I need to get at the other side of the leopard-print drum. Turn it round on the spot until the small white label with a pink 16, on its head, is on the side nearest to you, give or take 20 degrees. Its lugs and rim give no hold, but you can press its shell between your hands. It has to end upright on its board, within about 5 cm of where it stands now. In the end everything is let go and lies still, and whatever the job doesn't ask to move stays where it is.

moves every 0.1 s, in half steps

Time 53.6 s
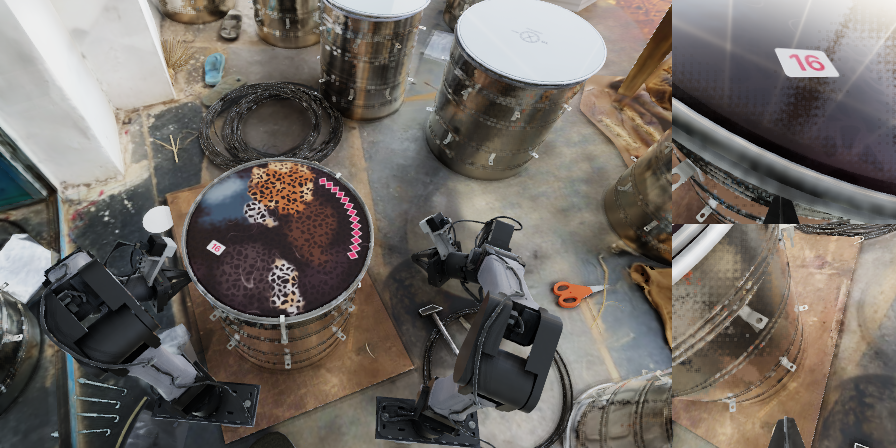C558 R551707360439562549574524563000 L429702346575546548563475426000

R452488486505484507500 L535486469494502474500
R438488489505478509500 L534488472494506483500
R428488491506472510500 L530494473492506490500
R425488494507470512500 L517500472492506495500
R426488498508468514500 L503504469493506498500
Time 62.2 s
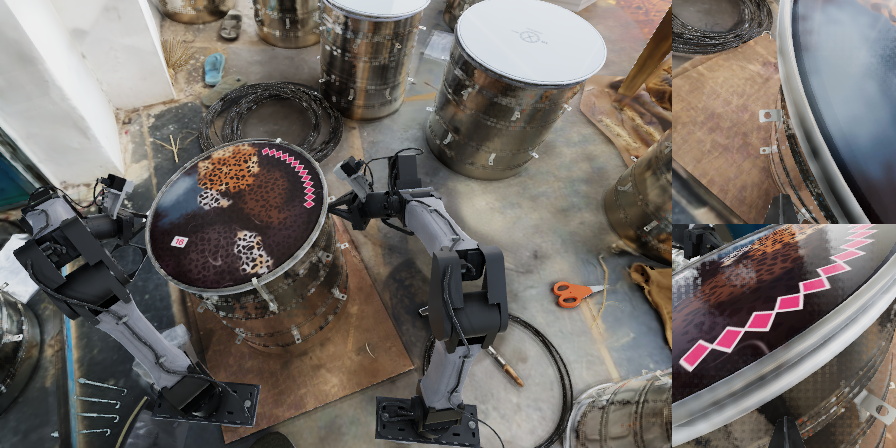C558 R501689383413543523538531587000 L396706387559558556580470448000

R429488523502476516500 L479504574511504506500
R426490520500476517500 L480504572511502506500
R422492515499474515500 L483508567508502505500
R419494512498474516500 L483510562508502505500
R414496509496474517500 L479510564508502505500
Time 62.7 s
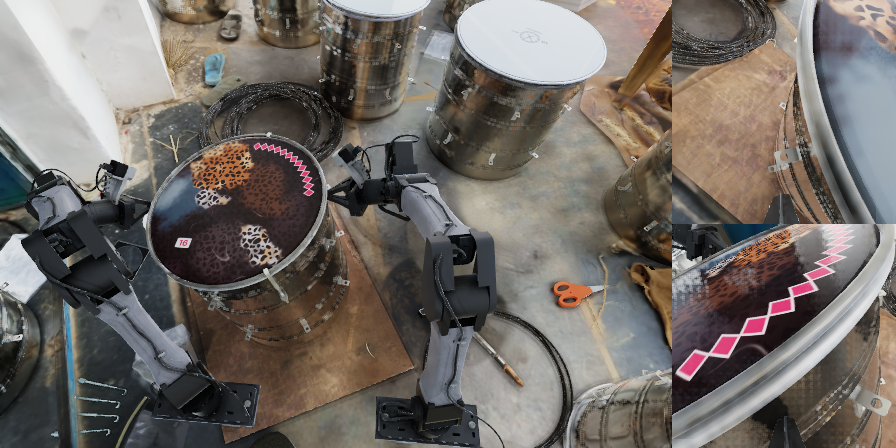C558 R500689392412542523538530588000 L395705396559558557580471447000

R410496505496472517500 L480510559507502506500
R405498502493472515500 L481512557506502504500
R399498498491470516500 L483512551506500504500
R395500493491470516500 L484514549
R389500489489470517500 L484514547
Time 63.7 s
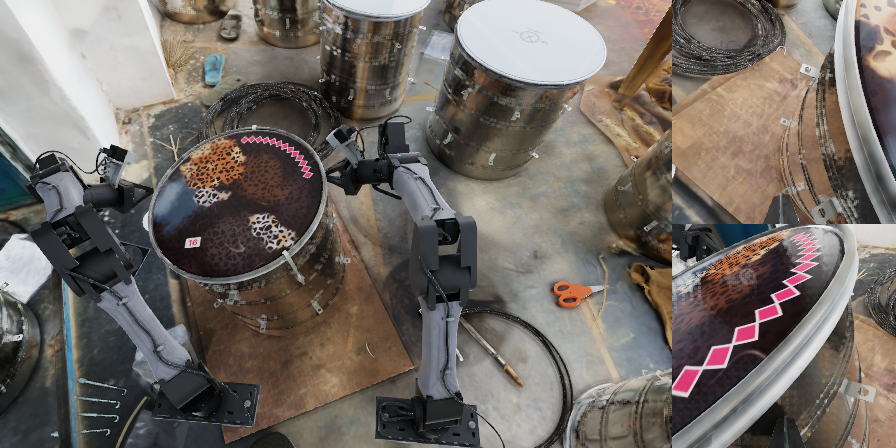C558 R497689406412542524537529588000 L392705407558558557580472447000

R411516459487466522500 L492516531503502503500
R422524464486464525500 L494514528506502504500
R430530467487464527500 L493514526506502504500
R436534467487462527500 L492516524506502504500
R436534460487462527500 L498516522506506504500
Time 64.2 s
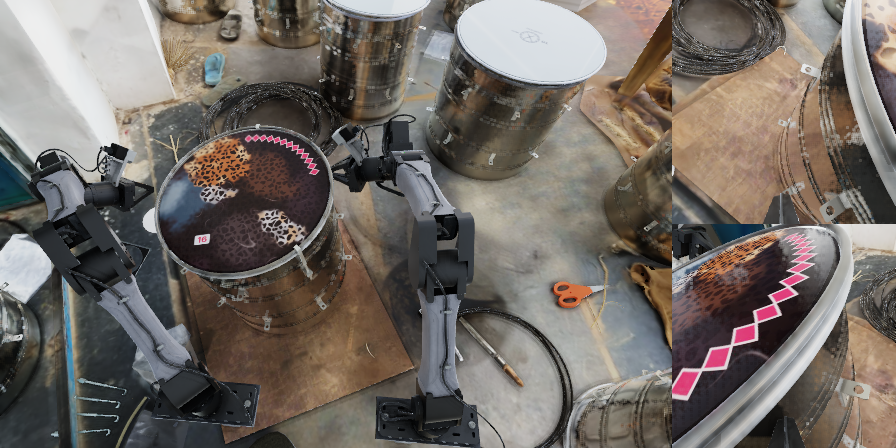C558 R501693411412541524537528589000 L392705407558558557580472447000

R428530452485462529500 L502516523508508503500
R430530458488466524500 L516516520509514501500
R433528464487470522500 L528516517511520502500
R447534480490480512500 L540514515513526501500
R466540494493490505500 L548510514515530499500
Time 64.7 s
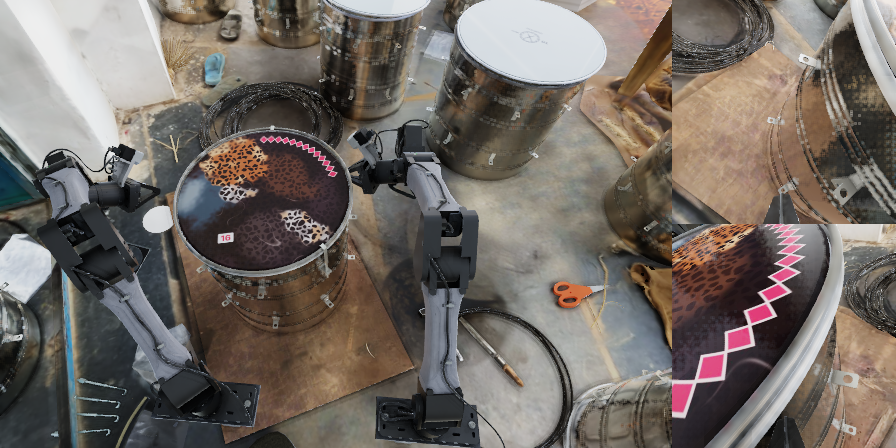C558 R511701416415544528543527586000 L397706406562559551576470442000

R489542511495496498500 L552508512518532495500
R509540524499500496500 L556508511519534495500
R513530527 L552508508517532494500
R527532532 L550508509517530494500
R533536530497502497500 L538506511517524494500
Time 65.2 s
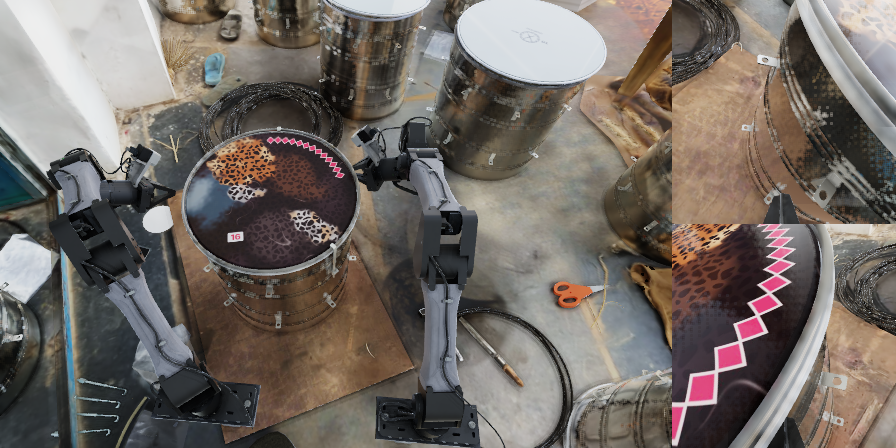C558 R513702419416546528543526587000 L406706405571556541564470430000

R536538522495508498500 L530508512517518494500
R534540515495508498500 L516508515515512494500
R532538518495508498500 L509508518513508495500
R527538515495508498500 L505510519513506495500
R523538515495506498500 L504510522514506497500
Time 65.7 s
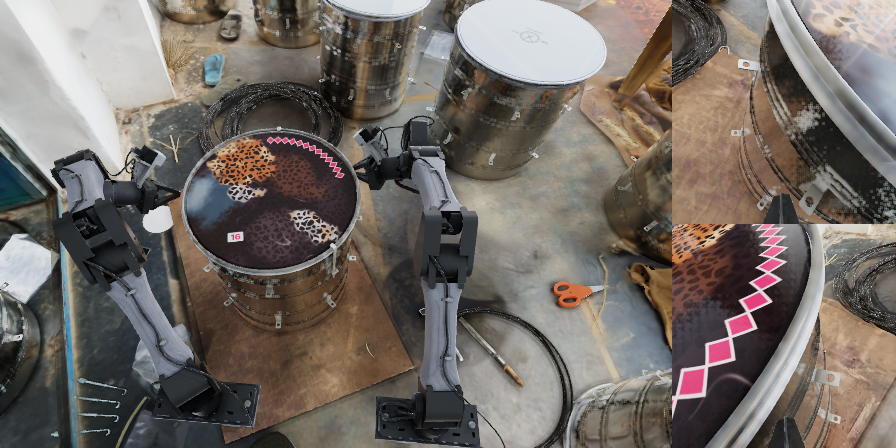C558 R515703420416546528543526586000 L409705404574555539561470426000

R523538515497506497500 L502510523514506497500
R523538515497506497500 L502510523512506498500
R523538515497506497500 L502510523512504498500
R523538515497506497500 L503512520511504496500
R523538515497506497500 L503512520511504496500
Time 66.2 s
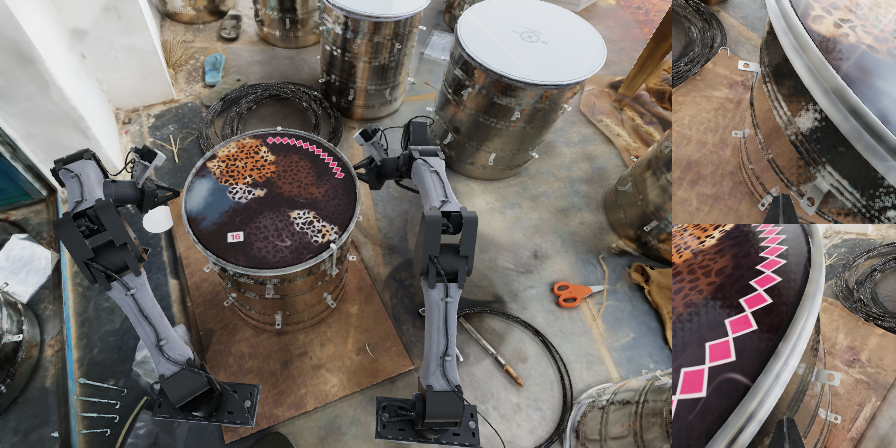C558 R515703420416546528543526586000 L409705404574555539560471426000

R523536515497506497500 L503512520511504496500
R523538515497506497500 L503512520511504496500
R521536516497506497500 L503512520511504496500
R518536514497506497500 L503512520511504496500
R516536513497506497500 L503510518510504498500
R516536513497506497500 L501504515509502501500
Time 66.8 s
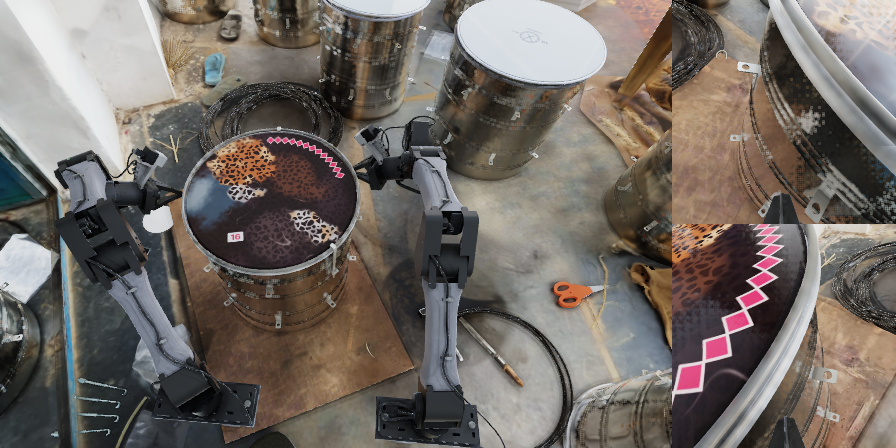C558 R515703420416546528544526586000 L410707405576552538559470425000

R516536513497506497500 L498498511509502501500
R516536513497506497500 L495496510508500503500
R516536513497506497500 L495496510508500503500
R516534513497506497500 L495498508508500503500
R513526512 L495498508508500503500
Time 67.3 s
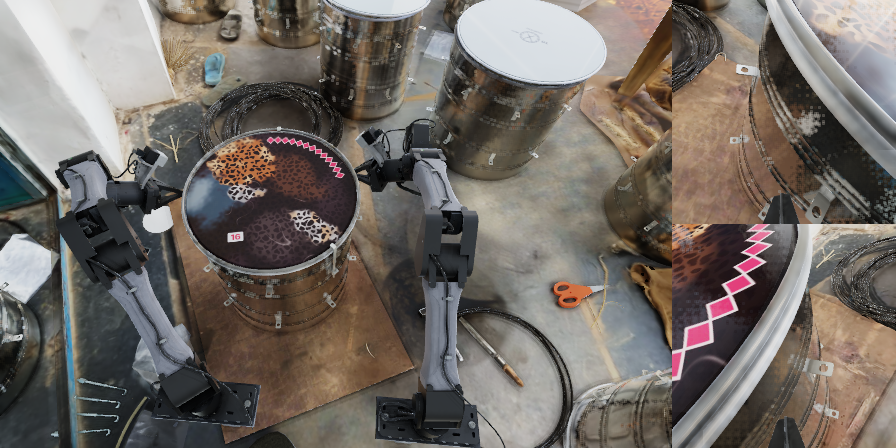C558 R516705420416547528544528585000 L410707406576552539558470424000

R508514510 L495498508506500504500
R504504509 L495498508506500504500
R503500507 L495498508506500504500
R503502507 L495498508505500502500
R503502507 L495498508506500504500
R503502507 L495498508506500504500
R503502507 L495500508505500502500
R503502507 L495500508505500502500
R502500506 L495498508505500502500
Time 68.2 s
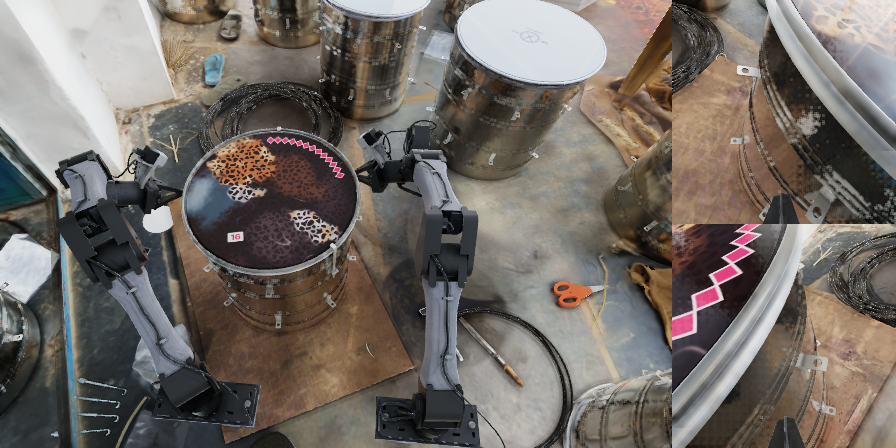C558 R517707421417547529545527585000 L410707406576552539558471424000

R501500504 L495500508505500502500
L495500508
L496500506
L496500506
L496500506
L496500506
L496500506
R507498497500504500540 L527500509505504502500
R518494495499508498540 L557500510504508500500
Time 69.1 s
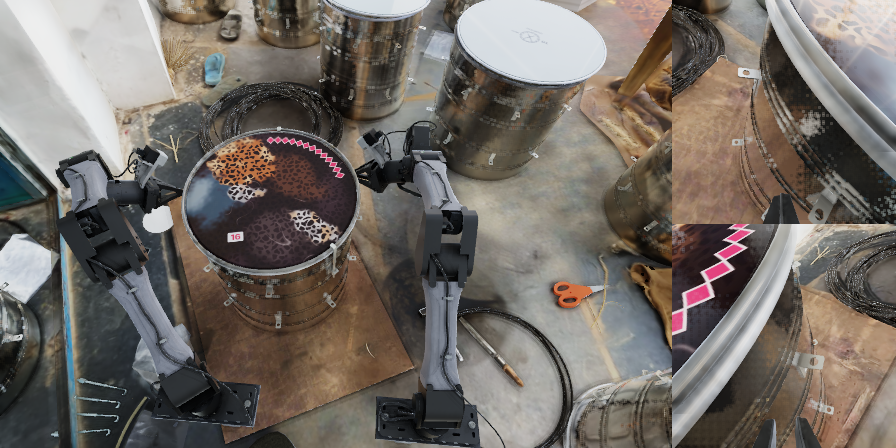C558 R518708422417548530546527584014 L410707406576551539558472424000

R544482487499520496540 L566500505504508500500
R568452487502530495540 L556486502505504502500
R591416476507540491540 L537460501509500501500
R603382478515546488526 L530444499507498497500
R601372461516546485510 L547442493502502489500
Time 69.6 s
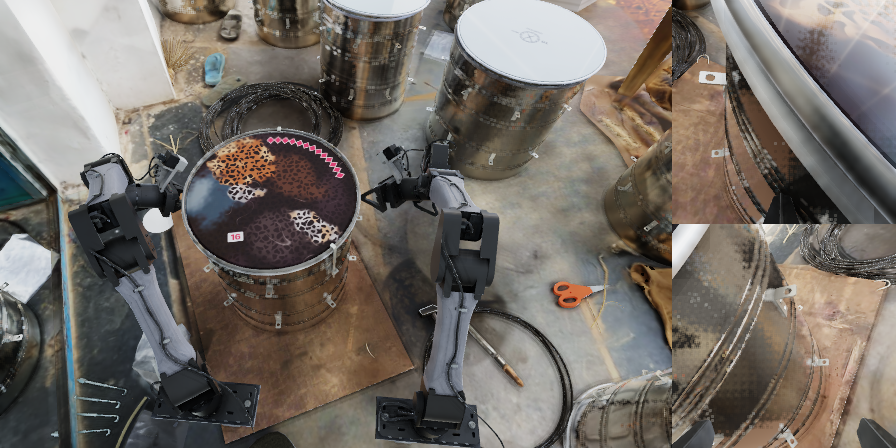C558 R530714413426555538562536570088 L420712406579551535554470421000

R594378449513544484500 L568440487495504481500
R572394432509536484500 L593430480489508472500
R555406421504528483500 L618420472485512461500
R532412415502516484500 L635408466484514459500
R514414409498508484500 L650396460484516457500
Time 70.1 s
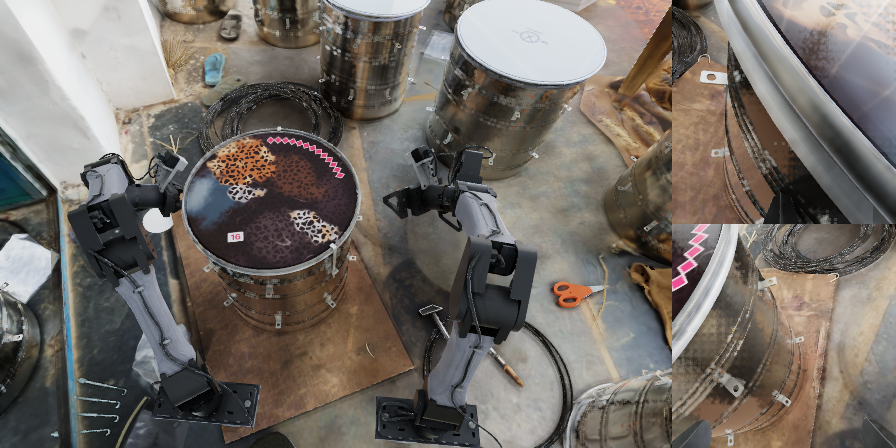C558 R544697398442561554579528554091 L420711406579551535555470422000

R500422406494502485500 L663384455482516460500
R494432401490498485500 L674376451484518463500
R507442405490502485500 L678374449486518465500
R520450407490506485500 L672380447487518466500
R529456414490510485500 L653398446485516467500
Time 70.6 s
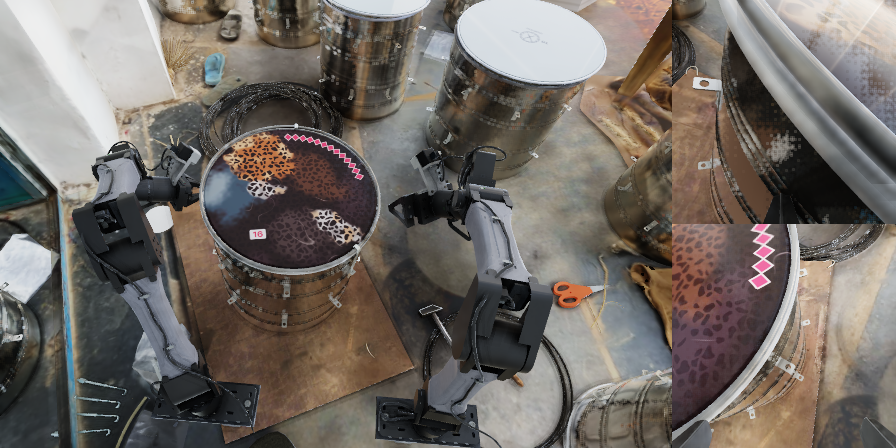C558 R546687384448567553583525550091 L432702404579551534553470421000

R534458421492512486500 L629416446485514467500
R524466435495508487500 L608430446486512469500
R515474445496506491500 L598436443488512468500
R507480461497502493500 L593438435489512470500
R501482470500500494500 L587438426489512470500
